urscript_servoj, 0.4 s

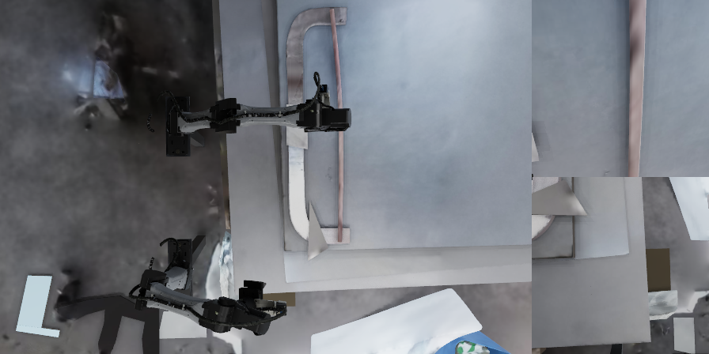R joints -14 78 99 -84 -7 -11, 279 -299 310, 48 1 -88, -2 -100 -2, 92. L joints -1 128 126 -69 -1 -92, 507 241 157, 34 1 -94, 94 1 34, 93. Camera 240 68 2000, 3 0 -100, 100 -2 3
servoj([-0.2440, 1.3544, 1.7285, -1.4607, -0.1225, -0.1916]) # right
rq_move(3) # right
servoj([-0.0216, 2.2259, 2.2067, -1.2113, -0.0128, -1.5978]) # left
rq_move(2) # left

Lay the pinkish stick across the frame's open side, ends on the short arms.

rq_move(0) # right
servoj([-0.0206, 2.1948, 2.2090, -1.2186, -0.0113, -1.5974]) # left
rq_move(0) # left
